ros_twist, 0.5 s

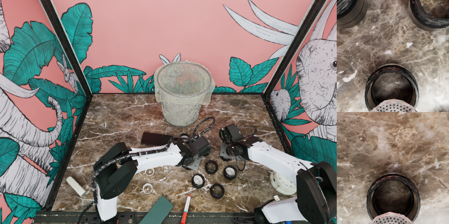R 289 -222 76, 42 -11 -90, -26 -96 0, 43. L 246 -29 79, 38 -15 -91, -39 -92 0, 42. Camera -141 64 890, 64 0 -77, 1 -100 0

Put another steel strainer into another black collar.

right_twist: {linear: {x: 0.031, y: -0.012, z: -0.040}, angular: {x: 0.00, y: 0.00, z: -0.01}}
right_gripper: {position: 0.000}
left_twist: {linear: {x: 0.028, y: -0.004, z: -0.036}, angular: {x: -0.02, y: -0.01, z: 0.00}}
left_gripper: {position: 0.000}
